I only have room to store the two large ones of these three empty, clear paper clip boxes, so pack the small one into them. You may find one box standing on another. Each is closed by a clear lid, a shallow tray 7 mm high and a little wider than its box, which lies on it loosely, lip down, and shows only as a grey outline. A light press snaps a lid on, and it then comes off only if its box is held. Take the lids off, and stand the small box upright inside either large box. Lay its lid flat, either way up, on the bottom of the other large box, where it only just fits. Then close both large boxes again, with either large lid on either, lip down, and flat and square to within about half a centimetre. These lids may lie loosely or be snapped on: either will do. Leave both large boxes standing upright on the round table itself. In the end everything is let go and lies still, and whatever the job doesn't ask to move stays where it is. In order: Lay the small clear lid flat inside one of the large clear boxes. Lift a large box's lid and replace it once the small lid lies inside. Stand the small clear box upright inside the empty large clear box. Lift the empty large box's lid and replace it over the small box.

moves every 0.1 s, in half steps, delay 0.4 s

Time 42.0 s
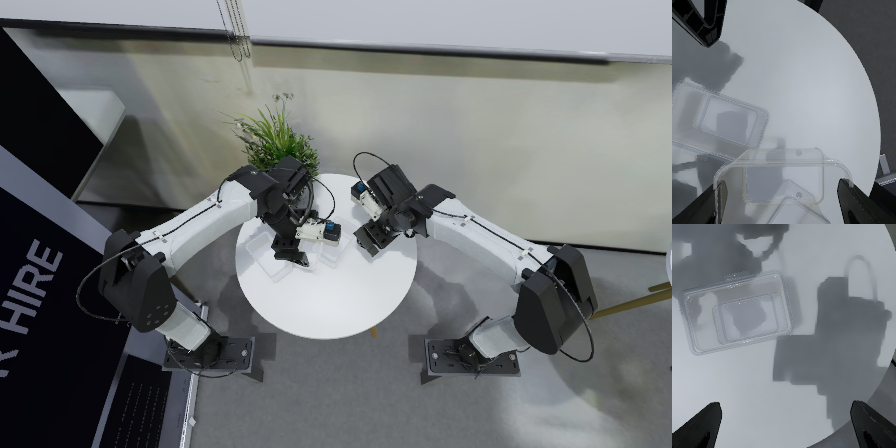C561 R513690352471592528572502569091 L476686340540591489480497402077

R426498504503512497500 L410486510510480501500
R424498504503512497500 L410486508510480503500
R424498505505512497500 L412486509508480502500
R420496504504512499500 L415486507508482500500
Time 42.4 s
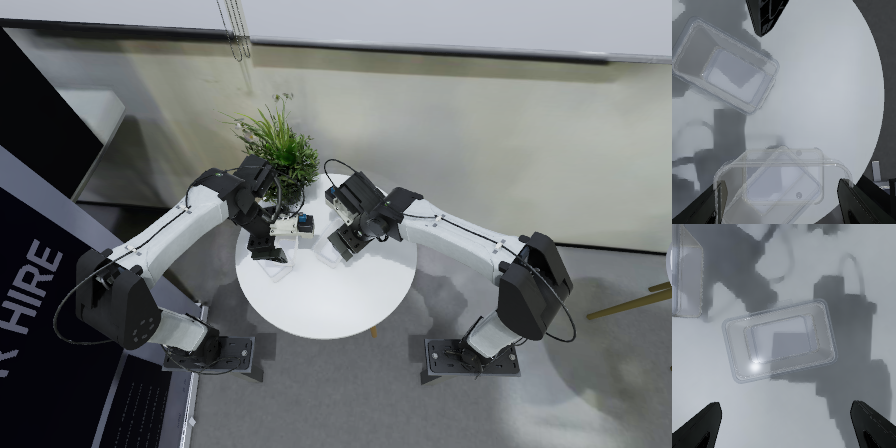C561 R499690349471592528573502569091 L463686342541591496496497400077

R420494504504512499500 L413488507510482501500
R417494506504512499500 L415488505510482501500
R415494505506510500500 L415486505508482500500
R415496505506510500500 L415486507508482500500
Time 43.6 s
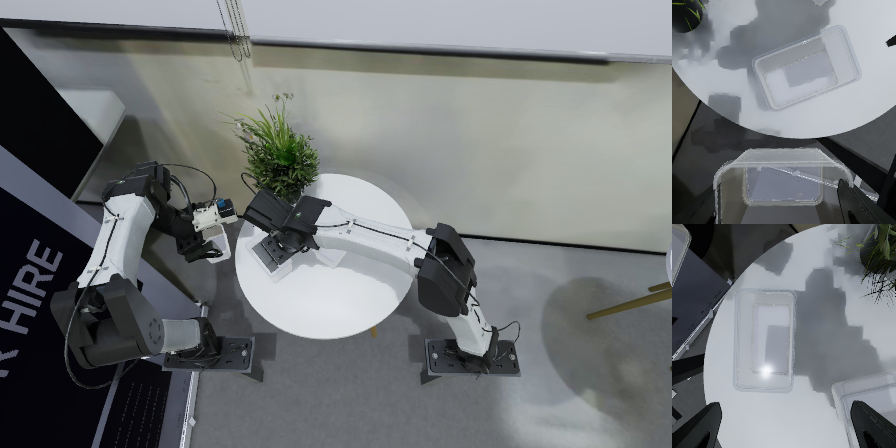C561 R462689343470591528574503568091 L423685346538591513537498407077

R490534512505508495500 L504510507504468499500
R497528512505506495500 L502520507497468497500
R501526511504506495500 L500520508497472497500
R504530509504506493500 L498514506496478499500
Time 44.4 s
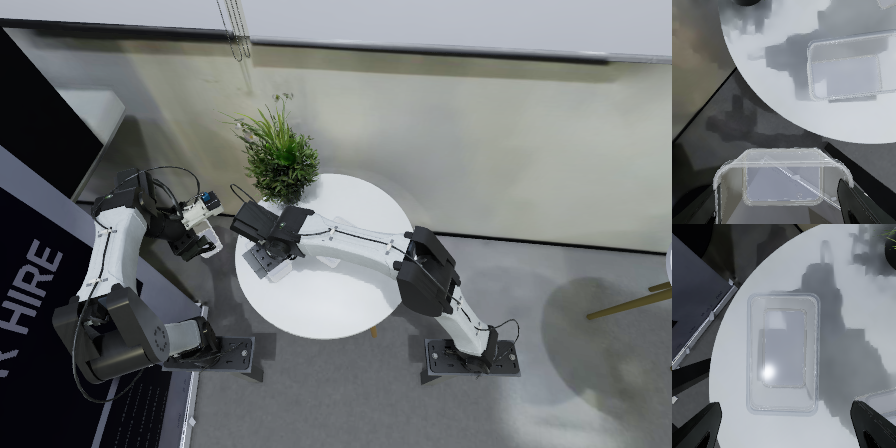C561 R458694342471592528575503567091 L418688350533590528559503419077

R508532508503504490500 L493516502493494504500
R508532508503504490500 L494512500495496505500
R508532508503504490500 L492506500498496506500
R508532508503504490500 L490500499500498506500
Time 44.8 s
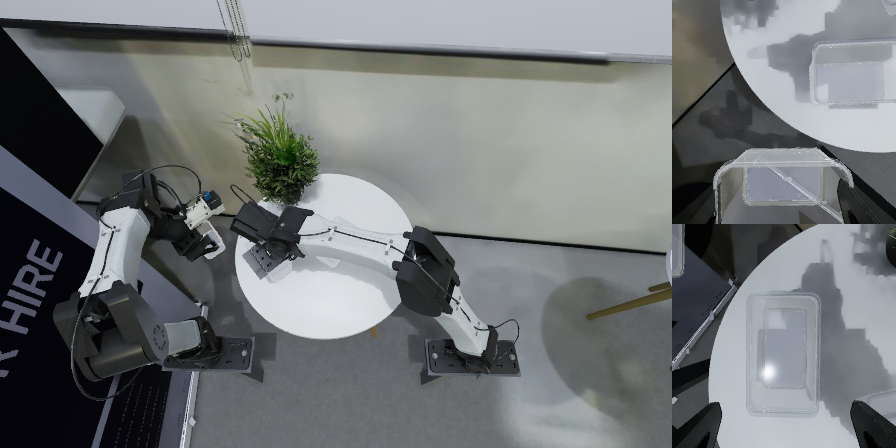C561 R458695342472592528575503566091 L419691350534590527563499422077

R508532508503504490500 L492498500500498506500
R507528506502504492500 L492498500500498506500
R505516505504504495500 L492498500500498506500
R501504504 L490498499500498506500
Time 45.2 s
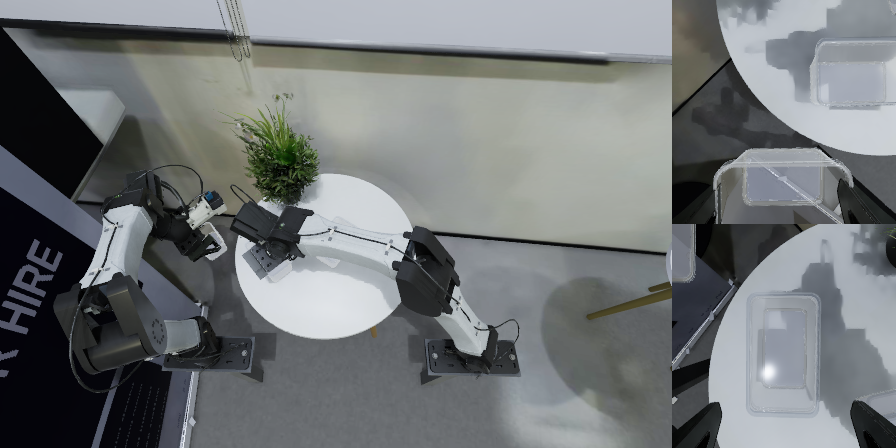C561 R458695342472592528575502566091 L419692351534591525564497423077

L490496499500500506500
L492496500500500506500
L492496500502500507500
L490496499502498507500
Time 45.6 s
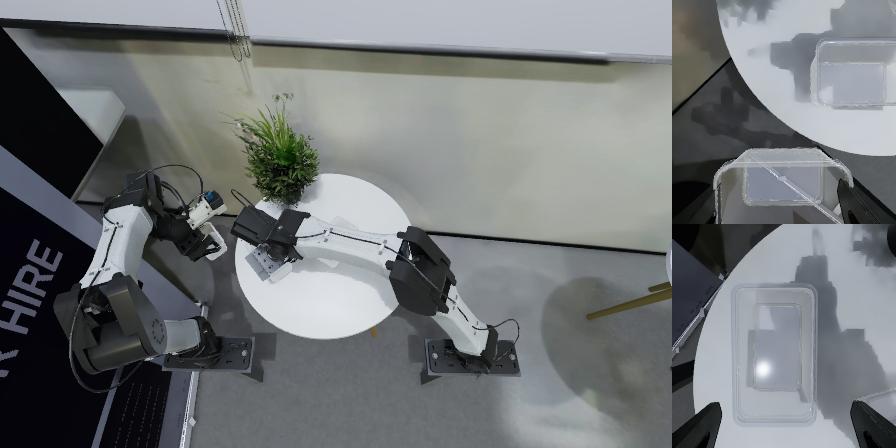C561 R459699343476593529576499565091 L419692351534591525564497423077

L490496499502498507500
L492496500502500507500
L492494500502500507500
R496504499 L490494499502500507500
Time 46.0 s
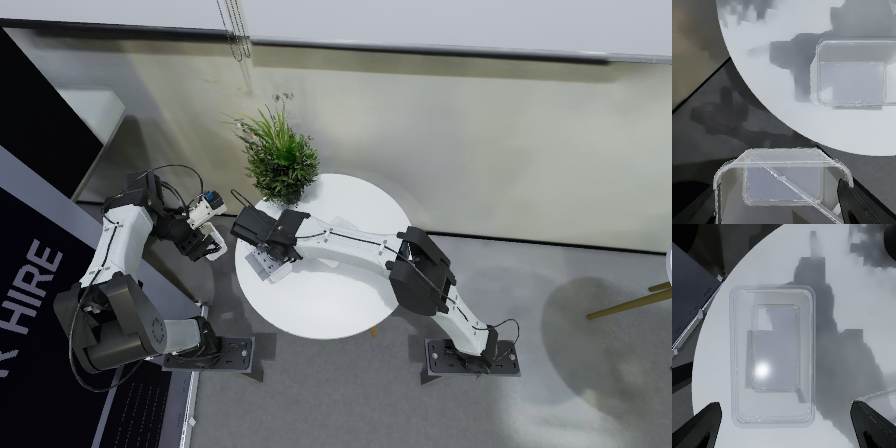C561 R459699343476592530576498565091 L419693351534591525564497423077

R494510498 L490494499502498507500
R491518495 L492494500502498507500
R491522495 L492494500502500507500
R493522494498500499500 L490496499502500507500
R497518497 L492494500502500507500
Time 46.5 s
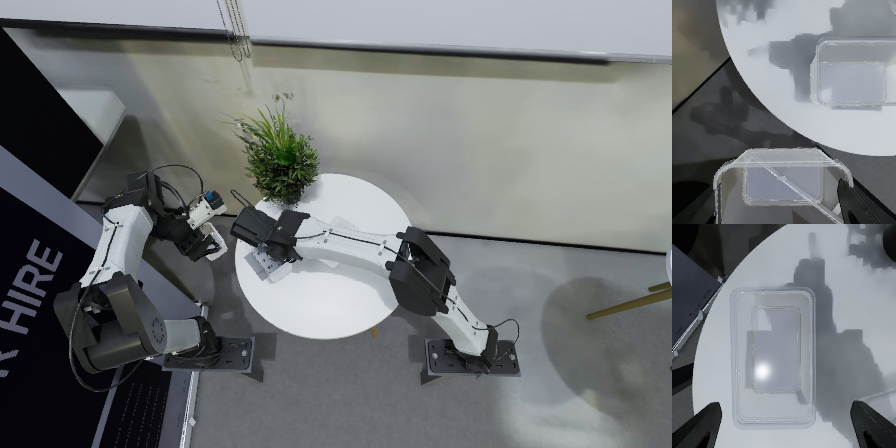C561 R458699343476592531576499565091 L419693351534591525564497423077

R499516498 L492494500502500507500
R499516498 L490494499502500507500
R499516496 L490494499502500507500
R501516496 L492494500502500507500
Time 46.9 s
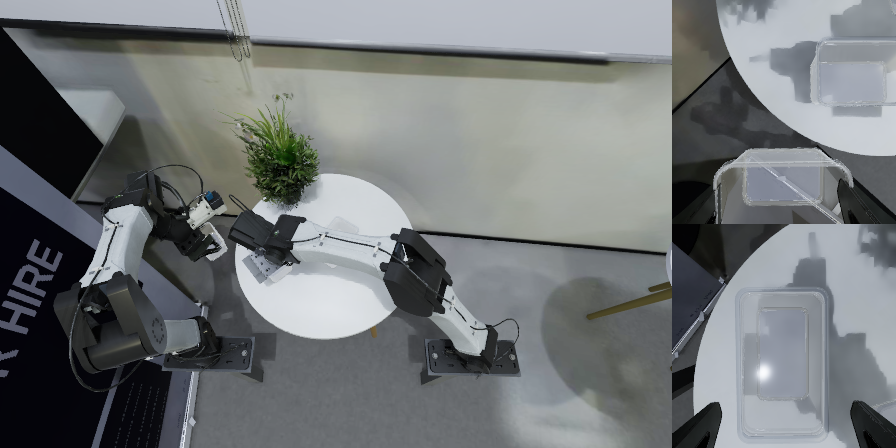C561 R457702342475592531576499565091 L419693351534591524564497423077

R503514497 L492494500502500507500
R502510499 L490494499502500507500
R502506499 L490494499502500507500
L492494500502500507500
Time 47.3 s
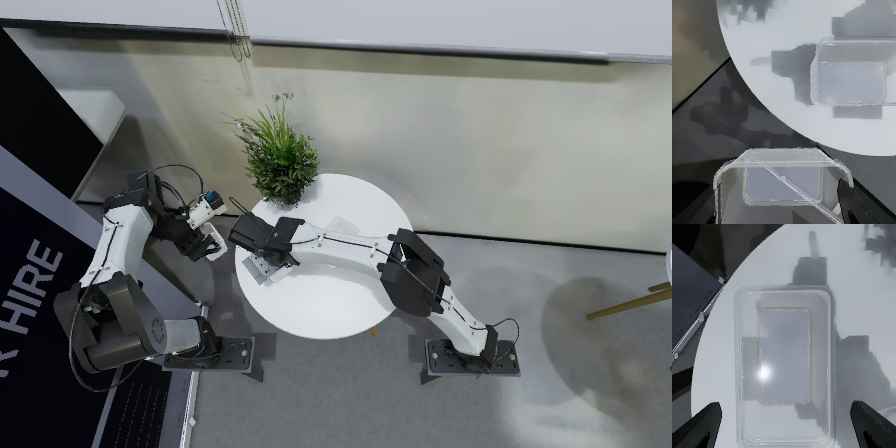C561 R456704342475592531576499565091 L419693351534591524564497423077

L492494500502500507500
L492494500502500507500
L492494500502500507500
L492494500502500507500
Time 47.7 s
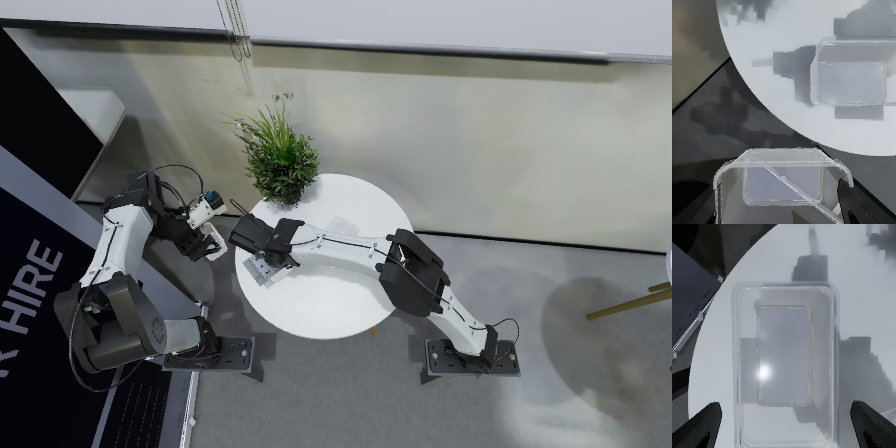C561 R456705342475592530576499565091 L419693351534591524564497423077

L492494500
L494494500
L496492501
L498492501
L498492501
L498492501
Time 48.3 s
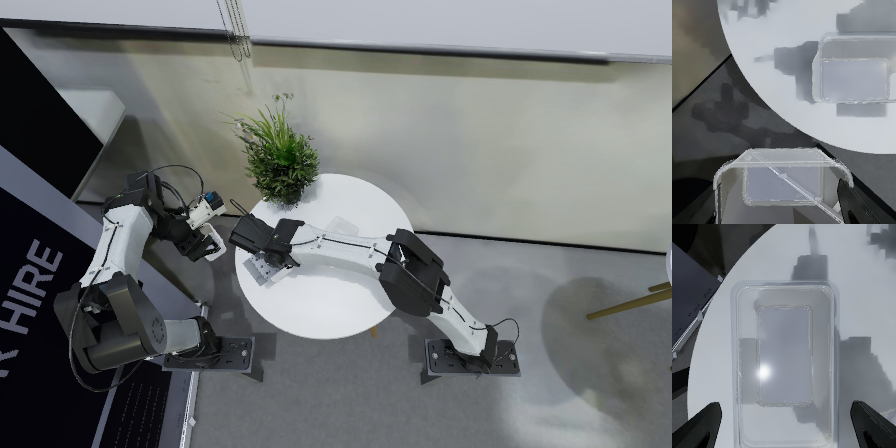C561 R456705342476592530576499565091 L418693350532592524564497424077

R500500500498500499474 L498492501
R500500500498500499474 L498492501
R500500500498500499487 L498492501
R500498500499500502495 L498492501
R500498500499500502495 L499494502
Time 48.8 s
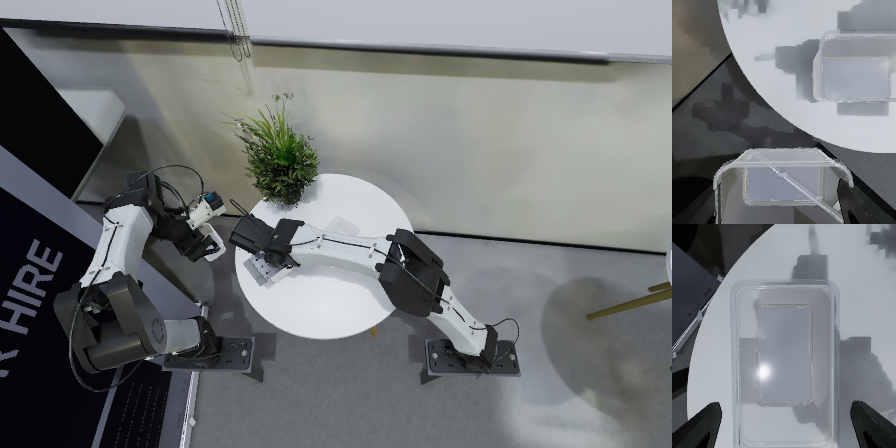C561 R456705342476592530576499565079 L418693350532592524564498424077

R500498500498500499495 L499496502
R498476501499500502505
R491456504501500504500
R501428504502502507500 L509486498
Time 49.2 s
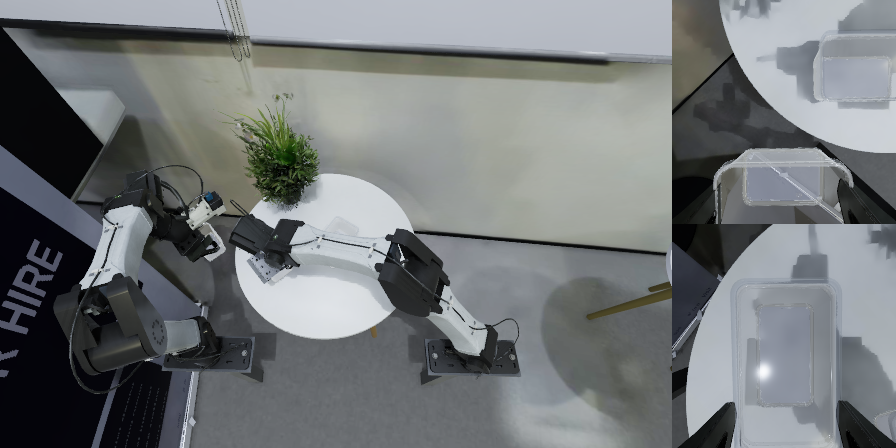C561 R456706342476592530576499565071 L418692350531592525565499424077

R504406507503502511500 L520474495506500502500
R507394510504502514500 L524468494506500502500
R528390510505502518500 L542464491504496499500
R548390505507502519500 L559462490
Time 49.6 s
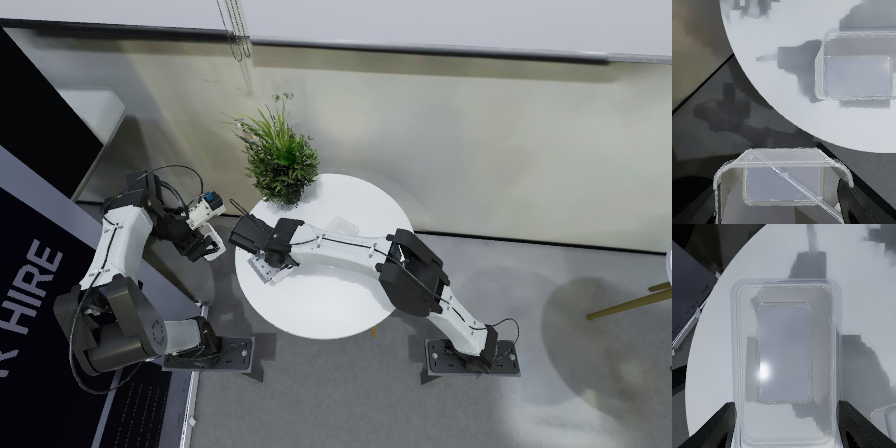C561 R457704341478593529576498565071 L418692350531592525564499423077

R572402504506502516500 L567458490502494499500
R581428500505502512500 L570470489501490498500
R584452497504500509500 L570484489501488498500
R583462492504498507500 L568496488497486497500
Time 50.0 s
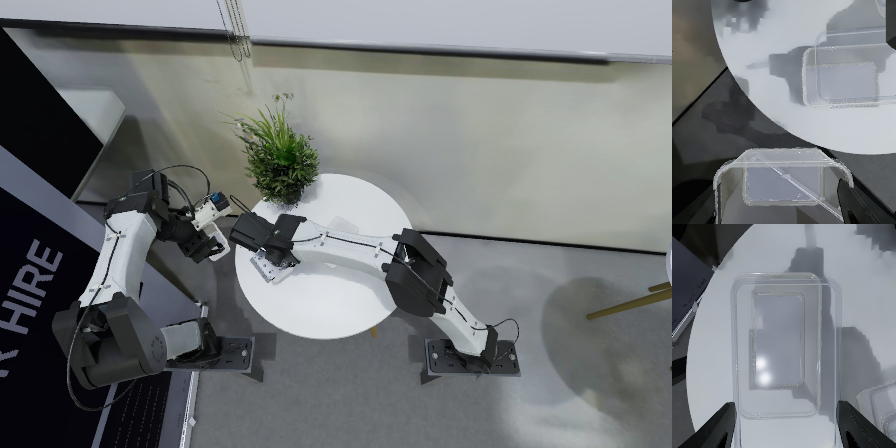C561 R463698340479593529577497564071 L426688348531591526561502421077

R581462492504498507500 L559510490495484496500
R582458490504498509500 L551524487492484498500
R573460493506498510500 L540526491492484500500
R559462496506498510500 L530534496489486501500
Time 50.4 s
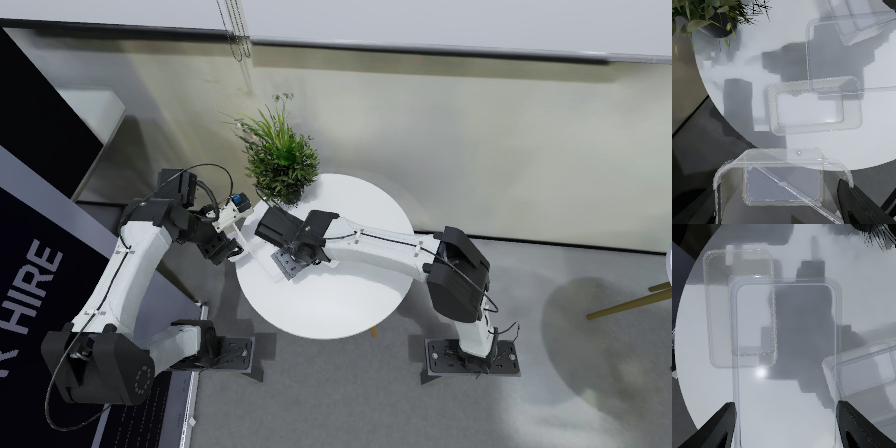C561 R477694339478593530578498563071 L439683346533590528558504419077

R547466497504496509500 L522540502491486502500
R522482496502496507500 L516546502489488503500
R502494494502494507500 L508546500486490504500
R493496496501494504500 L504536501489492503500
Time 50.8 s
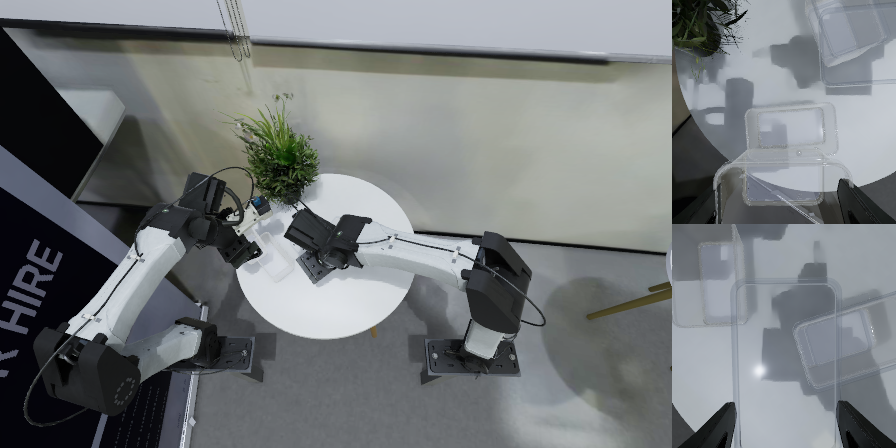C561 R489693337478593531578498562071 L448685344534590528560503420077

R493500494 L500528500493494504500
R491502495 L498522499495496503500
R490508493 L498520499495496503500
R490510491 L498520499493496502500
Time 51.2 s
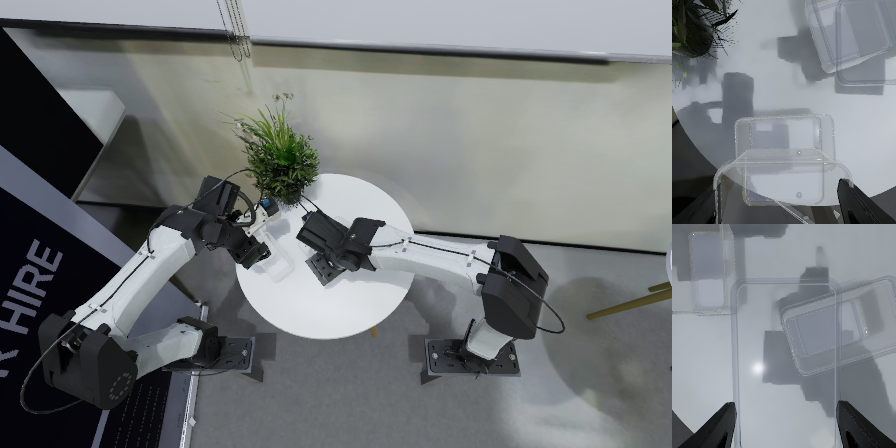C561 R492694336478592531578498563071 L451689345532591527562501422077

R490510491 L498520499493496502500
R491504493 L498520499493496502500
R493504494 L498520499495496503500
R493506496 L498520499495496503500
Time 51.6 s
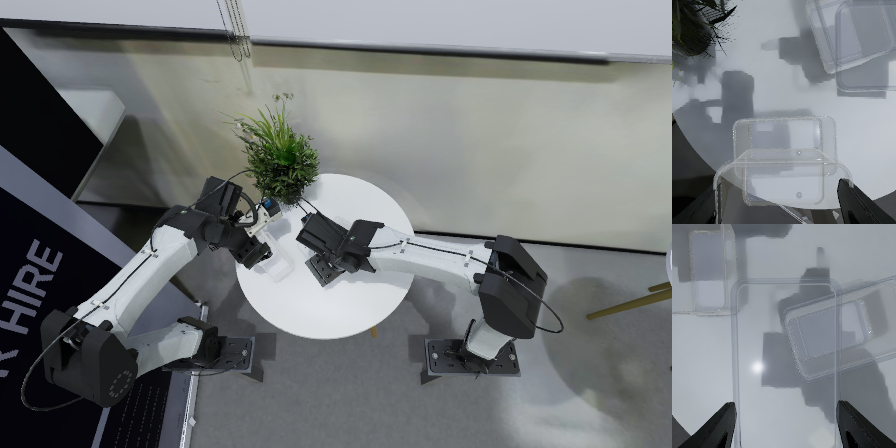C561 R491696336477592531577498563071 L451690345532591527563501422077

R493502496 L499520498495496503500
R495498496 L499520498493496502500
R495494496 L499518498493496502500
R495492496 L499518498495496503500
